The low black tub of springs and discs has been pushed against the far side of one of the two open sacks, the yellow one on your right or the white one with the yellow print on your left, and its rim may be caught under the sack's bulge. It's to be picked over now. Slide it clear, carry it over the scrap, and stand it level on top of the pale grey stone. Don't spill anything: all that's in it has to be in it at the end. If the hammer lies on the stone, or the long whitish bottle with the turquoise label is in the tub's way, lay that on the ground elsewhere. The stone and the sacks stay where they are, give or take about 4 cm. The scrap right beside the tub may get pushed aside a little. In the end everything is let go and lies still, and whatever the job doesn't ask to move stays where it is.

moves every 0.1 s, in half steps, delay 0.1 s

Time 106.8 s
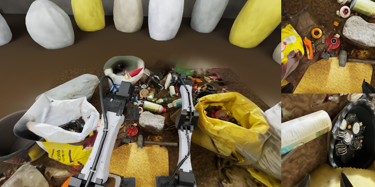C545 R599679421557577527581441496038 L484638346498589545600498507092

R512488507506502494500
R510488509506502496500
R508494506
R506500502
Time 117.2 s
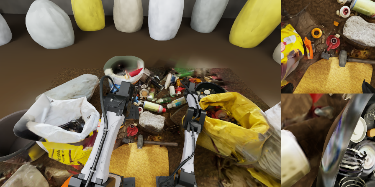C545 R620700434558569544579439492012 L484638346498589545600498507092

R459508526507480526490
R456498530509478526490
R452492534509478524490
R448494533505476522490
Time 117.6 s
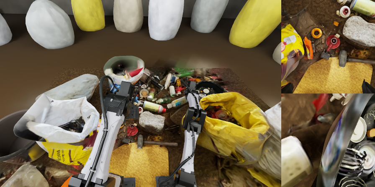C545 R619697436553570547581442493012 L484638346498589545600498507092

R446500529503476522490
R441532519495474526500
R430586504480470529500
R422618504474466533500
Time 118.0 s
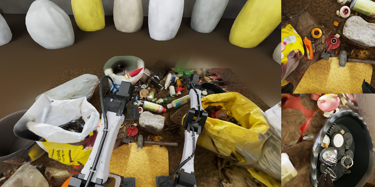C545 R619677439555561556579440488000 L484638346498589545600498507092

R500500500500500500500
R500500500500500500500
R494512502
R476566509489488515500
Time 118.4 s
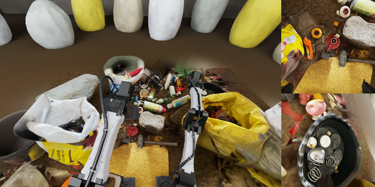C545 R621665438563554556573434481000 L484638346498589545600498507092

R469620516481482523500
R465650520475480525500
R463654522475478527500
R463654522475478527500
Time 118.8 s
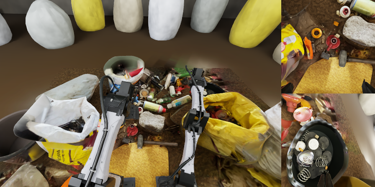C545 R623657436567549556570433476000 L484638346498589545600498507092

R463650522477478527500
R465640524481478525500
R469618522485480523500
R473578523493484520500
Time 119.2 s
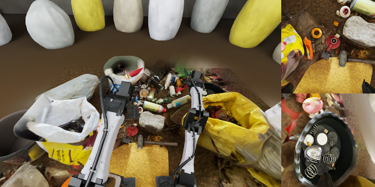C545 R621669436562557553574434484000 L484638346498589545600498507092

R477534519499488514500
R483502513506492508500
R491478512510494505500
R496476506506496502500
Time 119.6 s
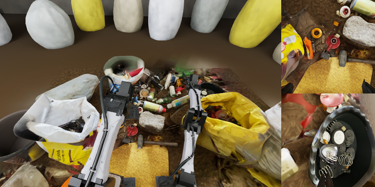C545 R619679438556563554579439490000 L484638346498589545600498507092

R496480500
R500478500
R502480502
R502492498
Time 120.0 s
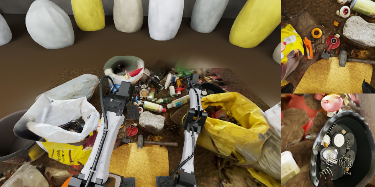C545 R618677439554563556580440490000 L484638346498589545600498507092

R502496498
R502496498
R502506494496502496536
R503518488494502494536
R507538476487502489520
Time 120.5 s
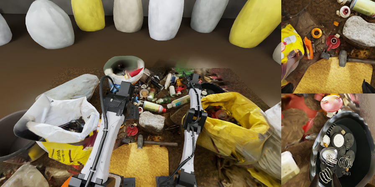C545 R618677439554563556579440490025 L484638346498589545600498507092

R512544465479502485500
R516544459475504479500
R518542455473504475500
R519546451471504472500
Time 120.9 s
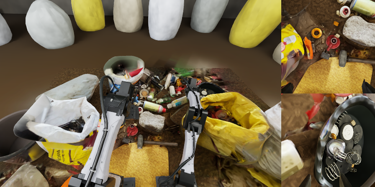C545 R619689435557566549577436496035 L484638346498589545600498507092

R515548451471504472500
R514538459473504475500
R514526469477502477500
R521518487487502479500
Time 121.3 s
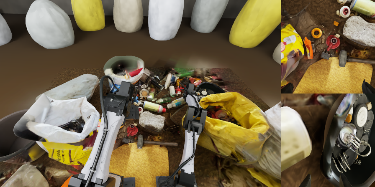C545 R621699429564565539570428505035 L484638346498589545600498507092

R524532493491502483500
R528542499491502487500
R528558501489502489500
R526564509490500491500
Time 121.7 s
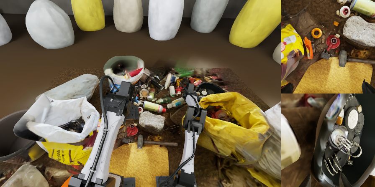C545 R623698431569560540564424504035 L484638346498589545600498507092

R527554513492498492500
R527538515496498492500
R527530519498498492500
R525532519498498494500
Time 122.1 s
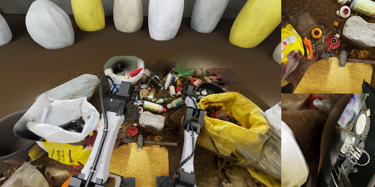C545 R625702434570558542562422506035 L484638346498589545600498507092

R521538519498496494500
R518540509496498496500
R514540501494498498500
R510540497492500500500
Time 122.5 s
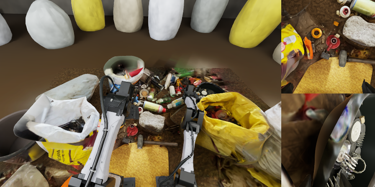C545 R627702438571555544560420504035 L484638346498589545600498507092

R510540495492500500500
R510542495492500500500
R510542493492500502500
R509542490492500502500
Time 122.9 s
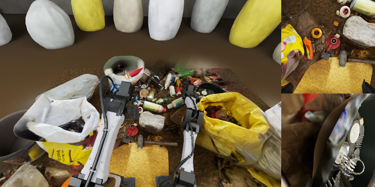C545 R627702438571554545559419504035 L484638346498589545600498507092

R509542488492502502500
R509540488492502502500
R509540488492502502500
R509528488494502502500
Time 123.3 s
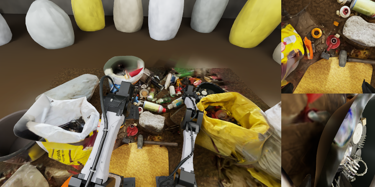C545 R627705438571555544559419506035 L484638346498589545600498507092

R513508491
R513508491
R513508491
R510506493
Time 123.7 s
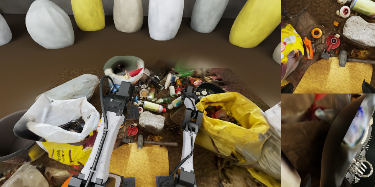C545 R627706438571555544559419507036 L484638346498589545600498507092

R510506493
R510506493
R510506493
R510506493
R510506493
R510506493
R508506494
R508504494
R508504494
R508504496
R508504494
R508504496
R508504496
R508504496
R508504496
R506502496
R506504496
R506504496
R506502496
R506502496
R506504496
R506504496500500500495
R506504496500500500495
R504506494498500502494
R504506496498500502494
R504504496500500502494
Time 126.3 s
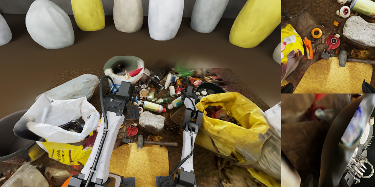C545 R627706438571555544559419507029 L484638346498589545600498507092

R504502498500500500494
R504504496498500500494
R502500498500500500494
R500502498498500500494
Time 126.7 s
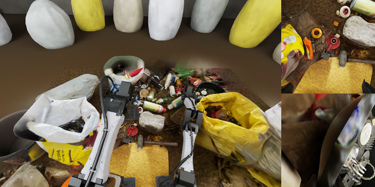C545 R627706438571555544559420507021 L484638346498589545600498507092

R496498500498500500494
R496498500498500500495
R496494502500498500495
R498494502498498498507
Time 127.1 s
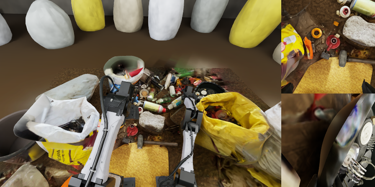C545 R626706438571556544560420505019 L484638346498589545600498507092

R498496502
R498496502
R498494502
R498494502
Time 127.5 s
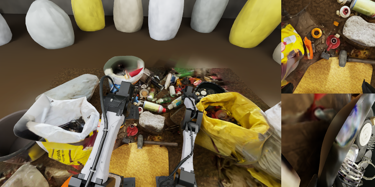C545 R626706438571556544560420505019 L484638346498589545600498507092

R498494502
R498494502
R498494502
R498494502
R498494502
R498494502
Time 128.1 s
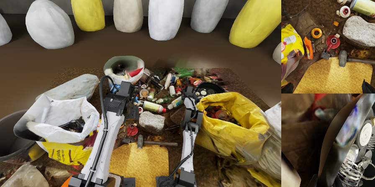C545 R626706438571556544560420505019 L484638346498589545600498507092

R498494502
R498494502
R498494502
R498496502
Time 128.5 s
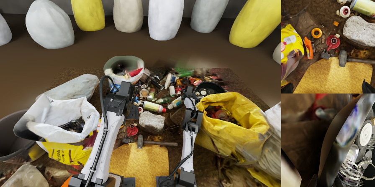C545 R626706438571556543559420506019 L484638346498589545600498507092

R480488507502498502500
R461484512504494504500
R445482511504492508500
R431482508503492512500
R422480504505492516500
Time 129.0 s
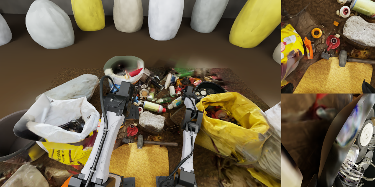C545 R626706438570557543560421507019 L484638346498589545600498507092

R414474503507492518500
R409476509509492518500
R403476517511492519507
R409474525513492515500
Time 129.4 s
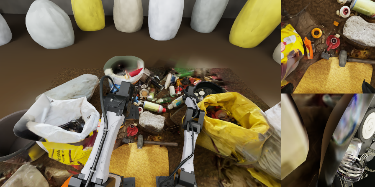C545 R626707433567562541564424510016 L484638346498589545600498507092

R412476527511492513500
R427478524512494509514
R441482519510498507510
R445484525510496509500
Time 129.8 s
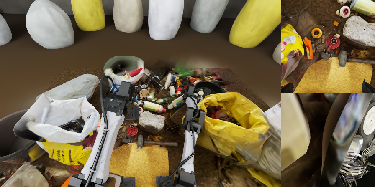C545 R625707432566564540566426510024 L484638346498589545600498507092

R448488529509496513500
R452488536511496513500
R452494542513496513500
R446504539513496511500
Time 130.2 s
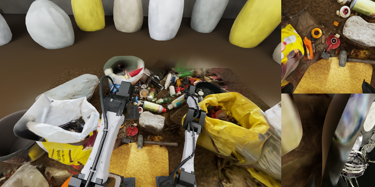C545 R626706431564567537568428512026 L484638346498589545600498507092

R444506539513496511500
R444506537514498509500
R444506537514498507500
R444506535514498507500
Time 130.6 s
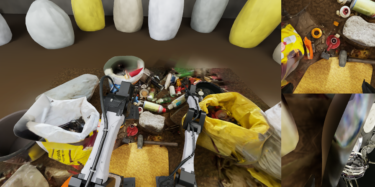C545 R626706432563568537570429512026 L484638346498589545600498507092

R444506533514498507500
R446506531512496505500
R449506527508494504500
R451504521504492504500
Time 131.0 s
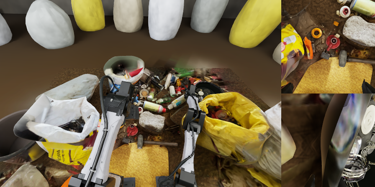C545 R626706433563567539571430507026 L484638346498589545600498507092

R459504516500492502500
R461500514500492502500
R467494514500492500500
R471488513500494500500
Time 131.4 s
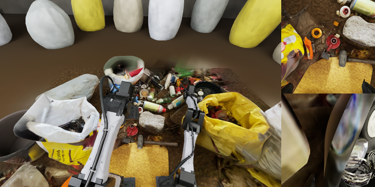C545 R625708434562568540572431506026 L484638346498589545600498507092

R473490511500494500500
R475490511500494500500
R480490509
R484490507
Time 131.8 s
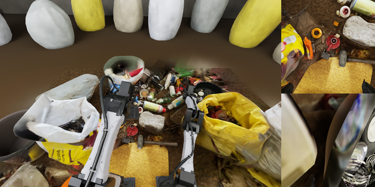C545 R623708434562567540571430507026 L484638346498589545600498507092

R488490505
R492490506
R494488506
R496488504
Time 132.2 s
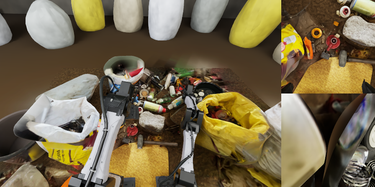C545 R622708435562568541571430508026 L484638346498589545600498507092

R496488504
R498488504
R498490504
R498490504
R498490504
R498490504
R500490502
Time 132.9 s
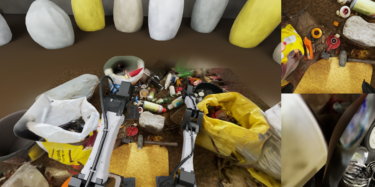C545 R621708435561568541571430508026 L484638346498589545600498507092

R502490500
R506492498
R506492498
R506492498
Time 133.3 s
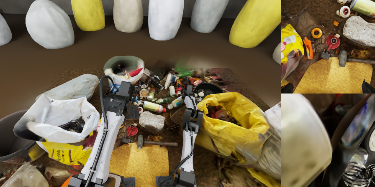C545 R620708435561568541572431509026 L484638346498589545600498507092

R506492498
R510494503
R514498507
R516500509502502500493
R520512509502504498493
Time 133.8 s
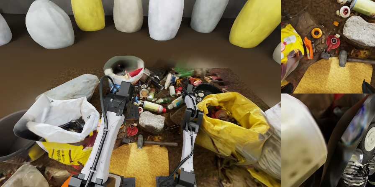C545 R620706436559568542572431510024 L484638346498589545600498507092

R520528501500504498478
R522532499498504496480
R522532497496502496483
R518532499494500496487
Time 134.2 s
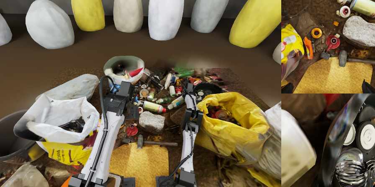C545 R620704437560568543573432506013 L484638346498589545600498507092

R518532499494498496488
R518532499494498496488
R516534497494498496490
R516534497494498496490
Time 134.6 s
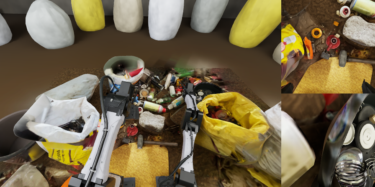C545 R620704437560568543573432505013 L484638346498589545600498507092

R514534497492498496490
R514534495492498496490
R512532493492498498490
R513534491492498498490
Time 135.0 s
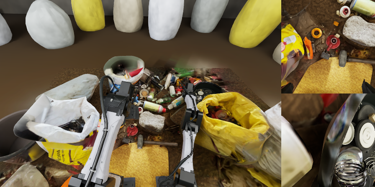C545 R621704438561567544572431505013 L484638346498589545600498507092

R511532491490500499490
R509532488490500499490
R509530486492502500490
R509532484492502500490
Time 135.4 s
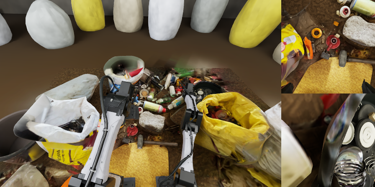C545 R621704438560566544572431506013 L484638346498589545600498507092

R509532484492502500490
R507528484490502501490
R505526484490500501490
R507524486492500502490
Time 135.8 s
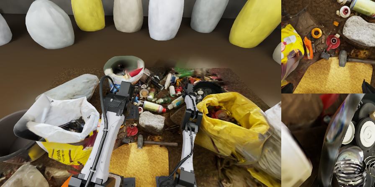C545 R622705439561565545571430505012 L484638346498589545600498507092

R505526484490500501490
R505526484490500501490
R505526484490500501490
R505526484492500502490
R505526484490500501490
R505526484490500501490
R505526484490500501490
R505526484490500501490
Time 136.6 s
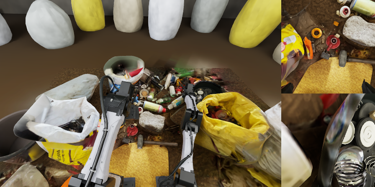C545 R622705439561565545571430505012 L484638346498589545600498507092

R502494494498500498490
R502462504504498492490
R506436504509500490490
R510408505513502489490
R510380503517502489490
R512350499519502489490
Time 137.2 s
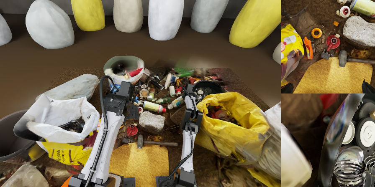C545 R622705439562564545570428505012 L484638346498589545600498507092

R504328494520500493490
R497306488522498497490
R483288481524494501490
R477272479526490503490
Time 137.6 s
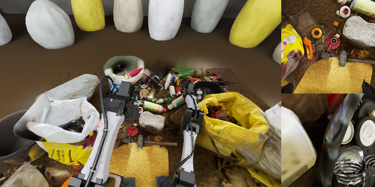C545 R620703436557569545572432513012 L484638346498589545600498507092

R471262478528486507490
R467252480530482508490
R469252484534484508490
R473254487536486506490
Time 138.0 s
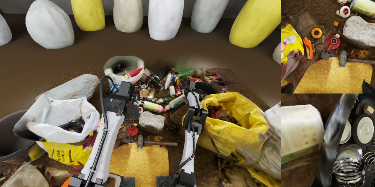C545 R609699431537581546578446532012 L484638346498589545600498507092

R486262491538494502490
R494272494538498498490
R510284503540506492490
R522292507543510486490
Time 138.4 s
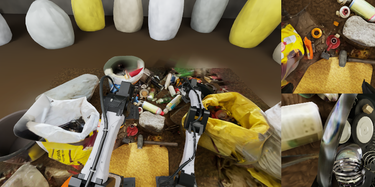C545 R602694427523586546579456543012 L484638346498589545600498507092

R527292511545514484490
R530294510543514484490
R530294510543516484490
R530294510543516484490
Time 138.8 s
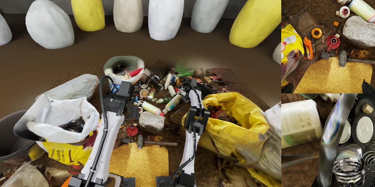C545 R601693427521586546579457544012 L484638346498589545600498507092

R530298510543516484490
R528306507541514484490
R526332503535514486490
R520374501527510487490
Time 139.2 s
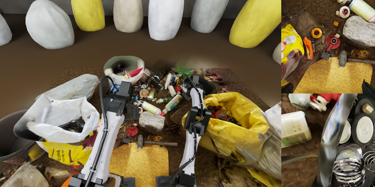C545 R602681429525581553578451538012 L484638346498589545600498507092

R512424497516506493490
R504472494504504496490
R500506496
R498520498
